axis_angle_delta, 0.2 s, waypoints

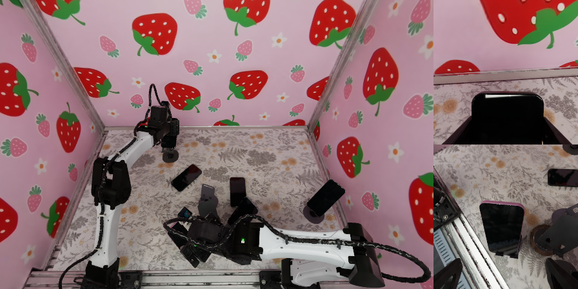R 101 13 195, 36 55 -76, 80 -59 -5, 95. L 631 163 155, 79 -7 -61, -9 -100 0, 71. Camera -120 -61 917, 64 0 -77, -1 -100 -1

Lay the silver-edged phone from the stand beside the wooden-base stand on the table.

right position: -0.2 0.8 0.1; rotation: 0.96 0.13 -0.27 1.9; gripper: 9.6
left rotation: 0.48 0.75 0.46 0.3; gripper: 2.9
